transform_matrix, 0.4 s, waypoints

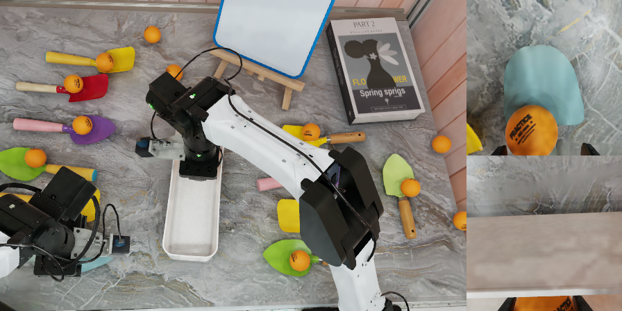R 299 -16 74, -1 -1 -100, 100 -10 -1, 39. L 148 216 48, 5 -2 -100, -100 3 -5, 56. Camera -4 0 856, 38 -10 -92, -4 -100 9
right matrix: 0.096 0.995 -0.006 0.299 0.995 -0.096 -0.008 -0.016 -0.008 -0.005 -1.000 0.074; gripper: 0.039
left matrix: -0.027 -0.999 0.047 0.148 -0.999 0.026 -0.024 0.216 0.022 -0.048 -0.999 0.048; gripper: 0.056

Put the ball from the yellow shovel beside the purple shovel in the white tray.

right matrix: 0.088 0.996 0.027 0.310 0.996 -0.089 0.015 -0.009 0.018 0.025 -1.000 0.046; gripper: 0.049
left matrix: -0.031 -0.997 0.069 0.157 -0.999 0.028 -0.043 0.210 0.041 -0.070 -0.997 0.033; gripper: 0.047
